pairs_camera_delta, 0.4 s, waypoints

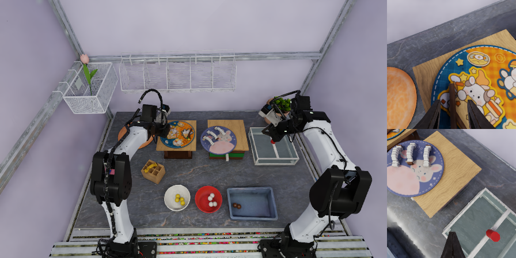R 315 12 850, -44 16 88, 71 -55 45, 0. L -138 -4 966, 30 -1 95, 91 32 -28, 34. Camera 887, -1 -64 -77

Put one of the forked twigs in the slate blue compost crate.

R: position x=+0 y=+0 z=+0 | L: position x=+0 y=+4 z=+11 rotation rx=+0.2 ry=-0.7 rz=-1.0 grip=+1
